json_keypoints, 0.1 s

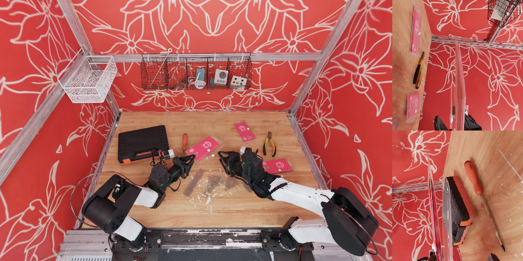R 307 -54 154, 72 59 -36, -28 -23 -93, 40. L 302 77 158, 69 -72 -1, 7 6 100, 9. Camera -133 58 875, 64 0 -77, 0 -100 -1
{"right": {"points": [220.3, -124.5, 196.8, 315.6, -47.1, 181.5, 298.8, -60.8, 125.5]}, "left": {"points": [218.6, 163.2, 159.1, 302.8, 77.5, 172.0, 300.7, 75.9, 143.5]}}

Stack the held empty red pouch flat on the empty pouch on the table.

{"right": {"points": [219.7, -124.7, 200.0, 314.7, -46.6, 186.4, 298.7, -60.0, 130.2]}, "left": {"points": [218.6, 163.2, 158.7, 302.7, 77.4, 170.2, 300.9, 76.0, 145.3]}}
